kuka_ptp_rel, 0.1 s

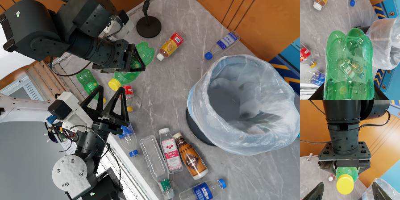R joints 85 101 71 38 51 -41, 170 176 325, 82 56 8, 42 -70 58, 75. L joints -12 67 83 -70 15 -53, 260 208 288, 50 -37 -78, 42 -69 59, 58. Camera 148 -1 747, 18 23 -96, 77 -63 0

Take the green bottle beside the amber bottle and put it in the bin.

R: PTP_REL {A1 -0.39, A2 0.13, A3 0.57, A4 -0.56, A5 -0.41, A6 0.15}
R: GRIP(74.3)
L: GRIP(52.1)
